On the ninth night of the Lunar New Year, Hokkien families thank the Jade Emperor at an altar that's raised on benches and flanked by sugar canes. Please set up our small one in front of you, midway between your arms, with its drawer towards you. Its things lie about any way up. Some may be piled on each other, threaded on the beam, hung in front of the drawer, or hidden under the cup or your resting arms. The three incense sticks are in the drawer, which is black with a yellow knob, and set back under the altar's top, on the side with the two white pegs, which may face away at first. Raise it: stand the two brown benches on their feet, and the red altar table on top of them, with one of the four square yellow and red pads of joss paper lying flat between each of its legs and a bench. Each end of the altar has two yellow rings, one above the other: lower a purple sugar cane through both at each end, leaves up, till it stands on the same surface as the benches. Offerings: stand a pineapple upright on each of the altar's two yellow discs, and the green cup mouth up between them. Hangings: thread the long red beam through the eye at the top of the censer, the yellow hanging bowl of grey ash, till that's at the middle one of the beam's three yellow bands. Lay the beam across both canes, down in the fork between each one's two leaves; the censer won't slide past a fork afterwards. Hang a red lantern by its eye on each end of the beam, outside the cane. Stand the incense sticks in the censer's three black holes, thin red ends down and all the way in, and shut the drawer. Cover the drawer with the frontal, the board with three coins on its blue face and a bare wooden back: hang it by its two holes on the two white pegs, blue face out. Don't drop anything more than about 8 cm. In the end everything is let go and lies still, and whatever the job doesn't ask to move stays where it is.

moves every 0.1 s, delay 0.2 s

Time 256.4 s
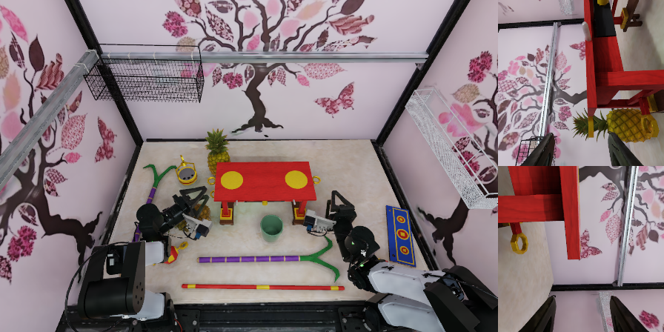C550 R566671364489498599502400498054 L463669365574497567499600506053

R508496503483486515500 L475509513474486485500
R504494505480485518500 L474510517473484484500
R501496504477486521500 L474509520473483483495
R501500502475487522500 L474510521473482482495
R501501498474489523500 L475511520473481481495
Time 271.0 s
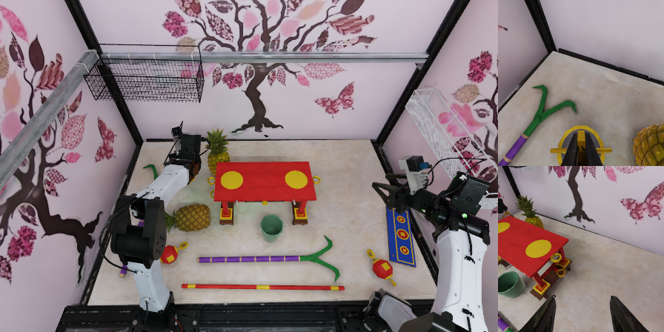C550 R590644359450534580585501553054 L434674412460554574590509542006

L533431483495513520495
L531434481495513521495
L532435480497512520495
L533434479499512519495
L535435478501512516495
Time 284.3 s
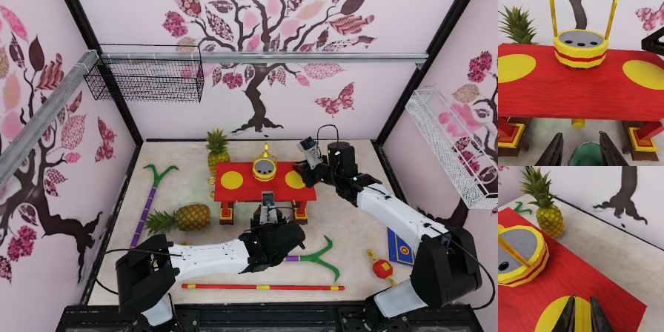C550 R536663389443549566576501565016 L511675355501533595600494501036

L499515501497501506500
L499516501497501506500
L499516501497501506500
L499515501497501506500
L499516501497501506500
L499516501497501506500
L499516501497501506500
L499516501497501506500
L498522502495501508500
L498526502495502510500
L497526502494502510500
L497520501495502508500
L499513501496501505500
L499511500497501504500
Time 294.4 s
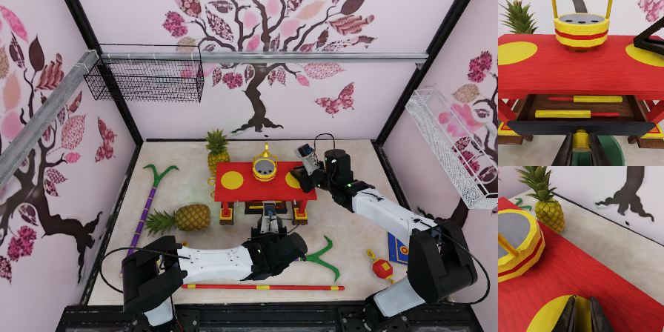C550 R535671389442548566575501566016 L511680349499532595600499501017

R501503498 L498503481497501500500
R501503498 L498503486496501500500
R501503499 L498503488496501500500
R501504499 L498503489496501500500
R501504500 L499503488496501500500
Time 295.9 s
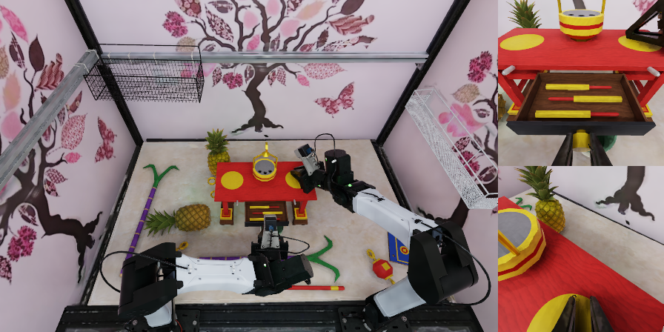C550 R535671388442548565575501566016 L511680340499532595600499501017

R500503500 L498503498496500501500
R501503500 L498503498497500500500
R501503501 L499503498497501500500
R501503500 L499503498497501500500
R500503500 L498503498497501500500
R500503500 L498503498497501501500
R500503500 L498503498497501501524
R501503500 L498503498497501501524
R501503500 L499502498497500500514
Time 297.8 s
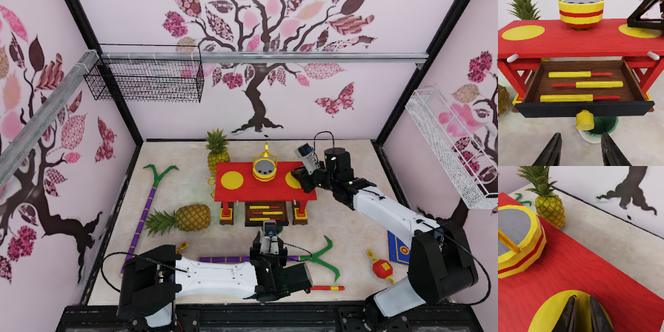C550 R535671387443553563575503566016 L510682334500536593600501499039

R494448490507494495500 L476466495477504496500
R488446482509489492500 L472468499475505495500
R483446475510485490500 L470473500473507496500
R479451474510482489500 L467477503473509496500
R478456475510481489500 L467478504474511494500
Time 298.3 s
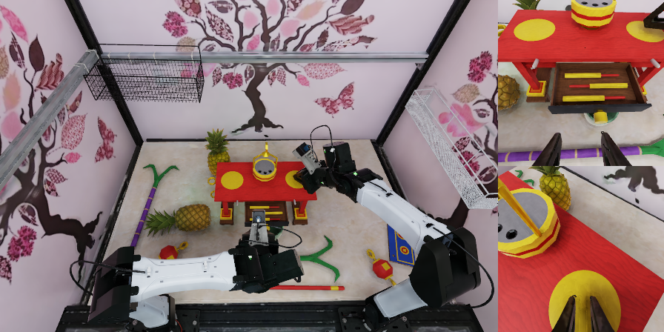C550 R535667379447567552570500571016 L501671333505559581600495497039

R483461485510485493500 L477482501481511495500
R482466486510485494500 L479483501485513494500
R480469486509484494500 L479483503486514492500
R479469492509486497500 L482483505490511492500
R475473491507485496500 L480479506493512491500
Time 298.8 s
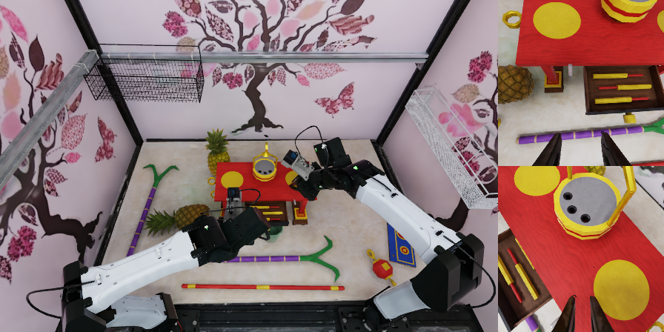C550 R530663366450578538552493585016 L487667338513577563599488495039

R473478489505484494500 L482477507496514490500
R475478494506487497500 L486478507498511491500
R474482492505486496500 L485475507502512490500
R474486490503486494500 L485474508504514489500
R468490488502483492500 L475471514507513489500
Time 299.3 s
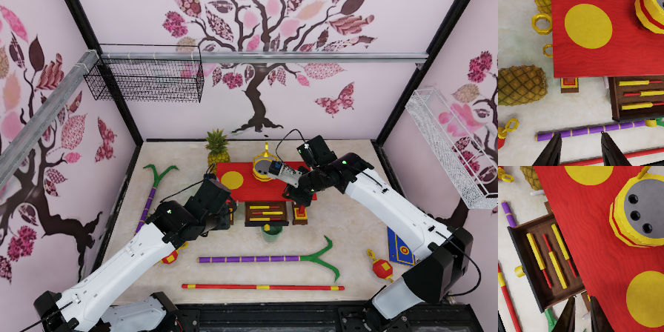C550 R524664357455586523534493594016 L476664342522581554598480491039

R466494485501481491500 L474470515511514489500
R470500487500483490500 L478471514514517491500
R473504491499484489500 L479471515517518492500
R475507496500486490500 L478472515521519494500
R477508500500488491500 L478470516525520496500
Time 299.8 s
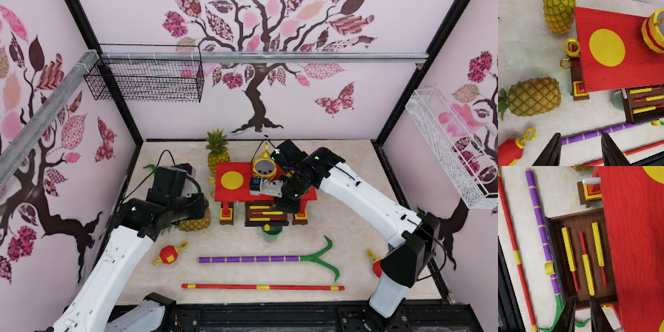C550 R515669348471596505511498599016 L459659349531576557595471487039

R482501504503492497500 L491472511522518497500
R483498507504494500500 L491469511526518500500
R483497508504495501500 L486467511529518501500
R481494510505496503500 L485471510525514501500
R480495511505497505500 L485470510526515503500
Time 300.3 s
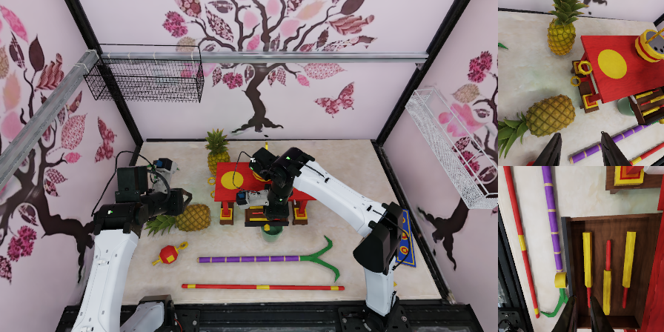C550 R513675345486599496501505600016 L449656353540566564592471473039

R481492512506499507500 L490470509526516505500
R480489513507499509500 L488474509525514505500
R480488513507499509500 L489477508523513505500
R480489513507499509500 L493477507521513505500
R480489513507499509500 L493478506520511505500
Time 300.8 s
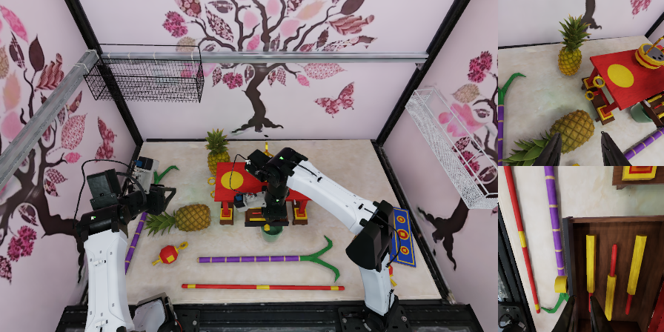C550 R513677345490599493500507600016 L438652357544551574589481459039

R480489513507499509500 L497479504517510504500
R480489513507499509500 L498481503515509504500
R480489513507499509500 L498481503514508503500
R480489513507499509500 L497482503514507503500
R480489513507499510500 L498483502513506503500
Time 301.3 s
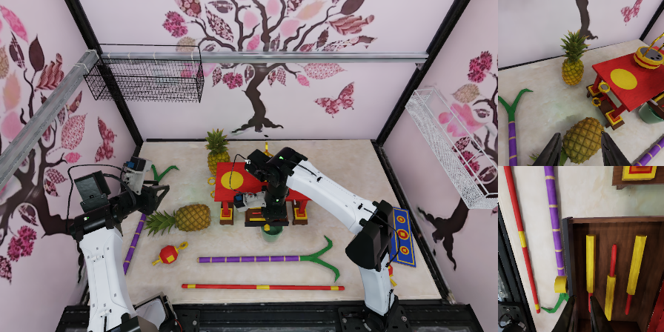C550 R512677345490599493500507600016 L434650358547544576587489452039

R482490511506499509500 L500482500512506503500
R484492509506499508500 L501481499512506503500
R484492509506499508500 L502482499510505503500
R484492509506499508500 L503483499509505503500
R485492509505499507500 L504484499508504502500
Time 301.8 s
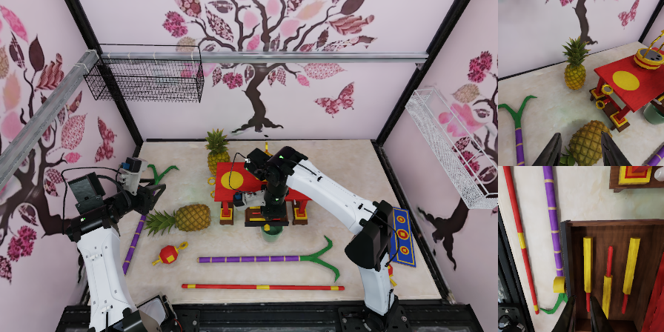C550 R512676345489599494499506600016 L432649359548540578586493450039

R485492509505500507500 L504484499508504502500
R486492508505500507500 L503485499507504501500
R487493508505500506500 L503485499507504501500
R488493508504500506500 L503485499507504502500
R488493507504500506500 L504485500507504501500
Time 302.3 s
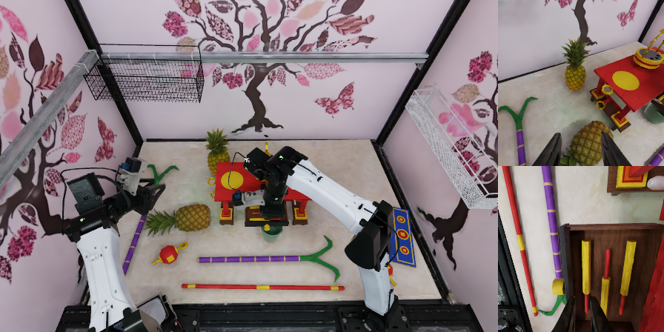C550 R511676346487599495499504600016 L432648359549540578586494449039

R489493508504500506500 L504485500507503501500
R489493508504500506500 L504485500507503501500
R489493508504500506500 L504485500507503501500
R489493507504500506500 L504486499507503501500
R489493508504500506500 L504486499506503501500
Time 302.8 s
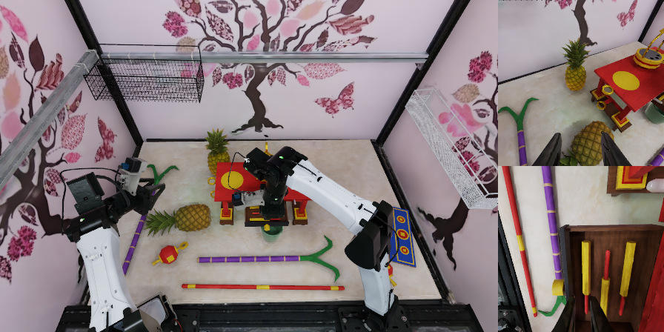C550 R511676346487599495499504600016 L432648359548539578586495449039

R490494507504500505500 L504486499506503501500
R491494506503500505500 L504485499506503501500
R491494505503500505500 L504485499506503501500
R492494505503500505500 L504485499506503501500
R492494505503500504500 L504485499506503501500
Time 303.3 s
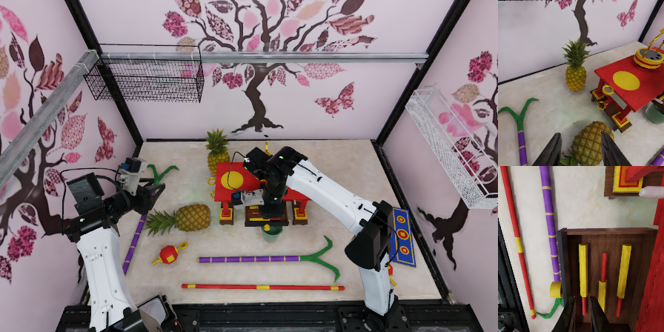C550 R510676346486599497499503600016 L432648359548539578586495449039

R492494504503500504500 L504486499506503501500
R493494504502500504500 L504486499506503501500
R493494504502500504500 L503487499506503501500
R493494504502500504500 L502487499505502501500
R493494504502500504500 L502488500505502502500
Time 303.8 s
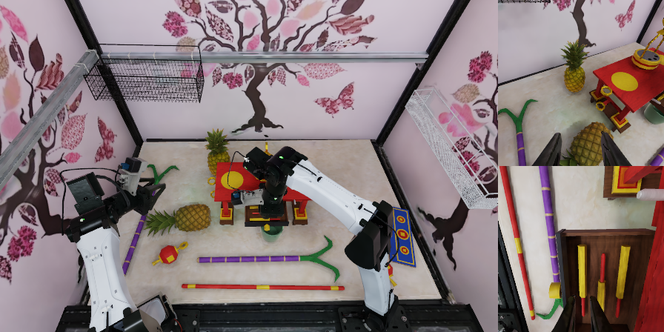C550 R510676347486599497499503600016 L432648359550538578585495448039

R493494504502500504500 L501488500505501502500
R493496503502500504500 L501489500505501502500
R494497503502500503500 L501489500505501502500
R494497503501500503500 L501489500505501502500
R495497502501500503500 L501489499504501501500
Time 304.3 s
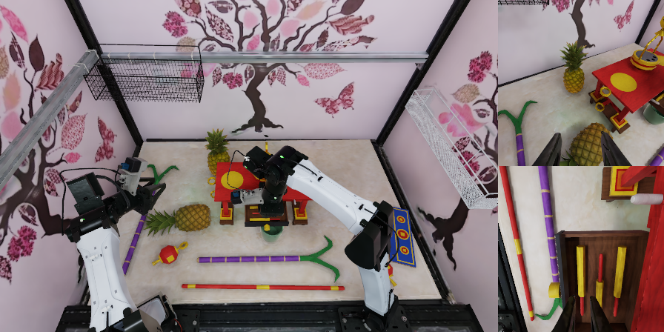C550 R509675347485599498499502600016 L433647359550538578585496448039

R495497502501500503500 L501490499504501501500
R495497502 L501490499504501501500
R495497502 L501490499504501501500
R495497502 L501490499504501501500
R495497502 L501490499504501502500
R495497502 L501491500504501502500
R495497502 L500492500503501501500
R496498501 L500493501
R497498501 L500494501
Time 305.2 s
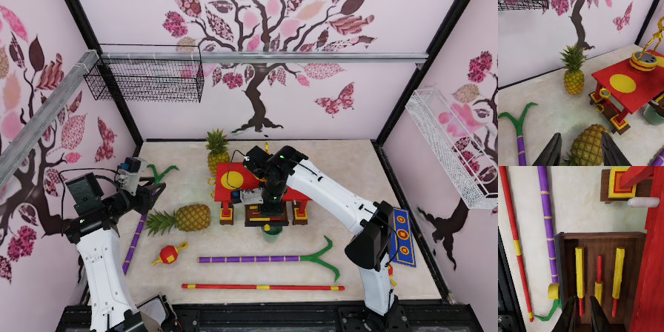C550 R509675347484599498499502600016 L433646358550536578585497447039

R497498501 L500494501
R498498500 L500494501
R498498500 L500494501
R497501500 L500494501
R496503500 L500494501
R496507499 L500495501
R496510497 L500497501
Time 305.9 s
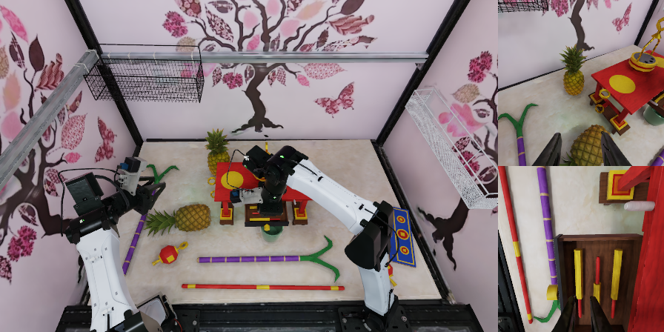C550 R508675348483599499499501600016 L433645358551536579585497447039

R496511496
R495508497
R495504498
R496503498501501503500
R496503498501501503500
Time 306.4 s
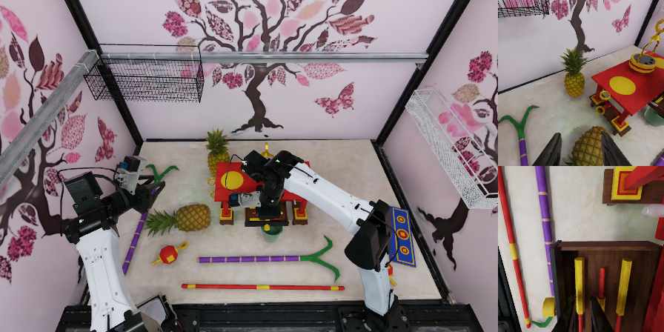C550 R507680347484599498498502600016 L433645359551535579584498447039

R497503497
R496499497502501503500
R496499497502501503500
R496499497
R497499498
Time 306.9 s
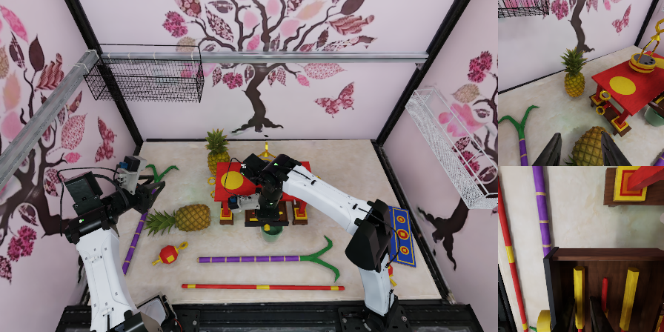C550 R506682347483599498497501600016 L433645359551535579584498447039

R498499498
R499499498
R500499498
R499499498
R499499498
R499499498
R499499498
R500499498
R499499498
R500499498
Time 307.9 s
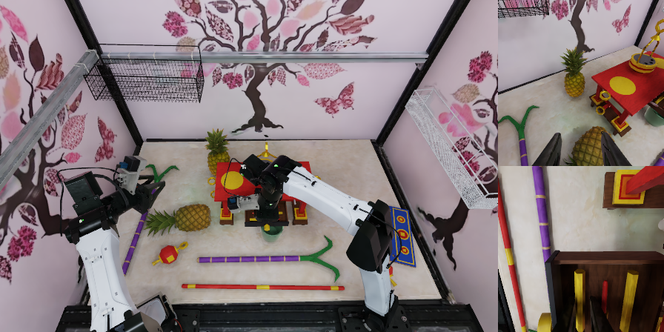C550 R506682347482598499498501600016 L433645359551535579584498447039

R500499498
R500499498
R500499498
R500499498
R500499498
R500499498
hold
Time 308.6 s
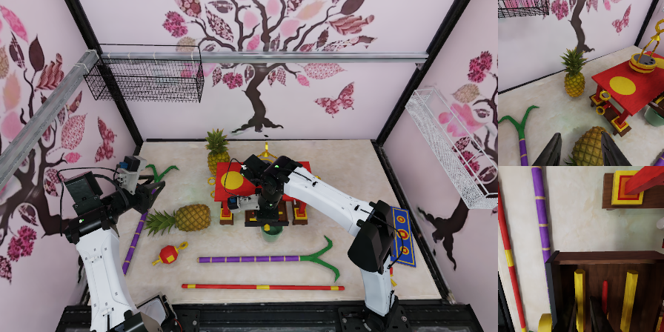C550 R506682347482598500498500600016 L433645359551535579584498447039

hold
R501499499499500500495
R501499499499500500495
R501499499500500500495
R501499500500500500495
R501499500500500500495
R501499501500500500495
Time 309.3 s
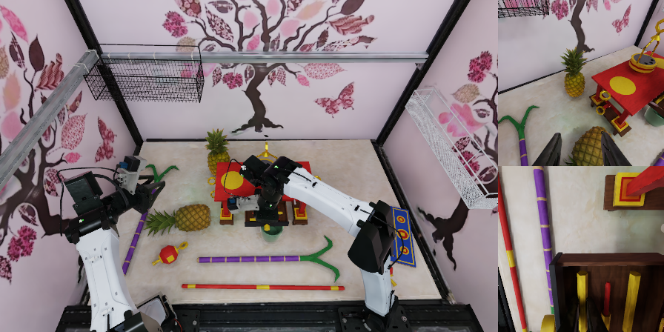C550 R505682346481598499498500600008 L433645359551535579584498447039

R501499501500500500495
R501499501500500500495
R501499501500500500507
hold
hold
hold
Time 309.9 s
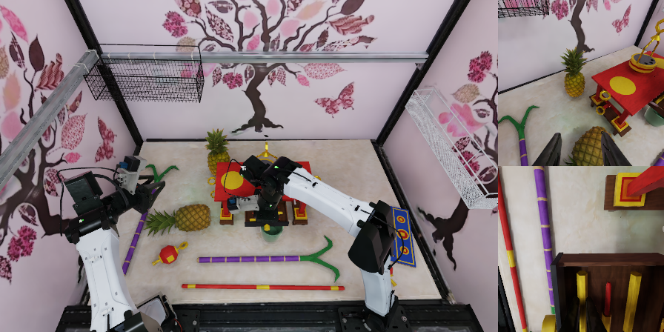C550 R505682346481598499498500600008 L433645359551535579584498447039

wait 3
R501496501
R501492500
R501482500
R500474500
R500470502501502502500
R502473502500503502500
R503480505501507505500
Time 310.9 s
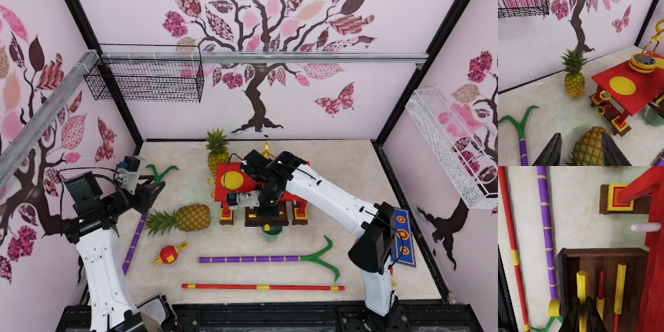C550 R504673347477597503498497600008 L433645359551535579584498447039

R503480510503512510500
R502480515505515515500
R499473519508516520500
R493469522510515523500
R490471525510515525500
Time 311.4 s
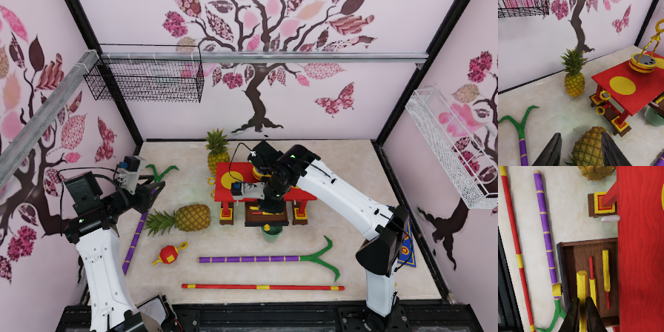C550 R507665349469595508510494599008 L433645359551535579584498447039

R488473526510514525500
R488474527510514526500
R488471528511514527500
R488468527512513527500
R489465528512513528500
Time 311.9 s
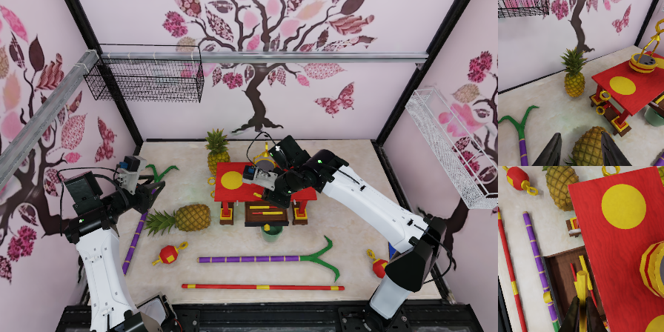C550 R507659354451584522527490596008 L433645359551535579584498447039

R489464528513512529500
R491464529513511530500
R492463529513511530500
R492460529514510530500
R493458527514509531500
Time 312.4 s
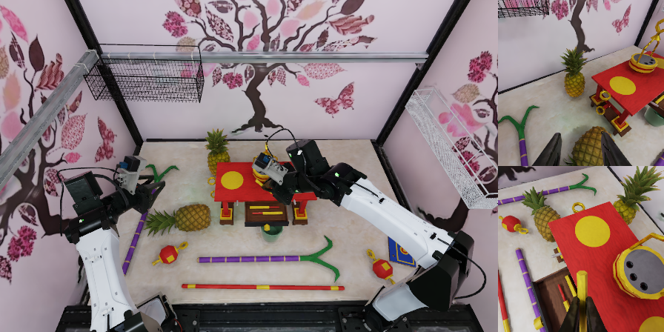C550 R508652361434563540545492589008 L433645359551535579584498447039

R494457527515508531500
R496457527516507531500
R498455527518507532500
R500455525519506532500
R501459525519505532500
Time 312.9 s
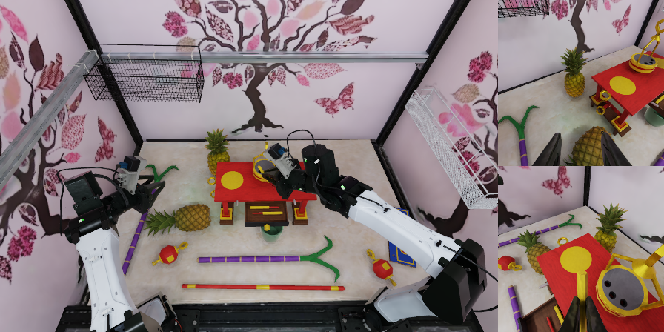C550 R507647367424540551555497583008 L433645359551535579584498447039

R502462526520504531500
R503468524520504530500
R503476523519503528500
R503482518517503524500
R505480514517503522500
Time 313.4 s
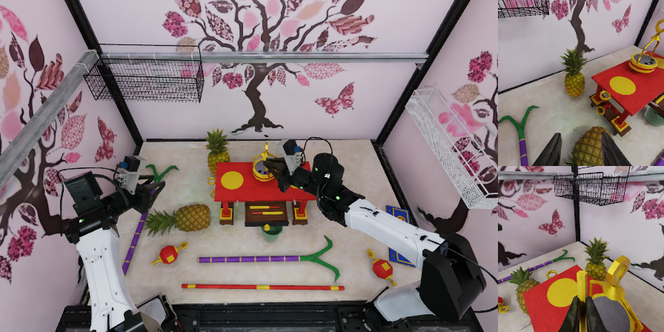C550 R508642376420508560560501580008 L433645359551535579584498447039

R505481508514502517500
R506484505512502512500
R506490503508502509500
R505496503506502506500
R504502504504502505500
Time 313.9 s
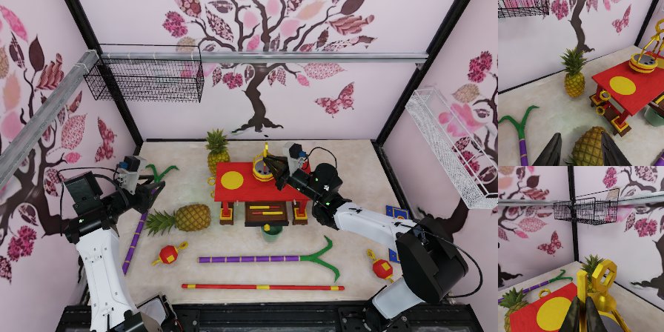C550 R509641379421487560561502579008 L433645359551535579584498447039

R503504505503502504500
R503501504503502504500
R502496502504503503500
R502495502504503503500
R502496502504503503500
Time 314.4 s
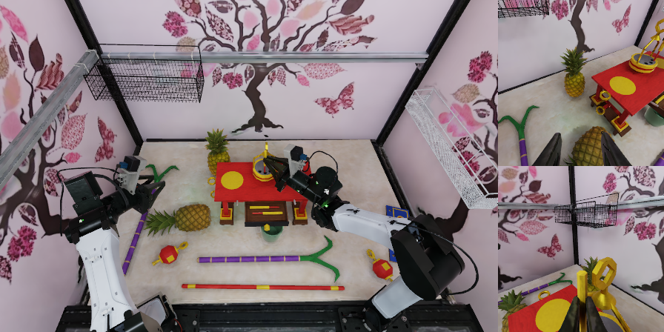C550 R509643379421485560561501580008 L433645359551535579584498447039

R503496503503503503500
R503496503503503503500
R503497503503503503500
R503497503503503503500
R503497503503503503500
R503497503503503503500
R503497503503503502500
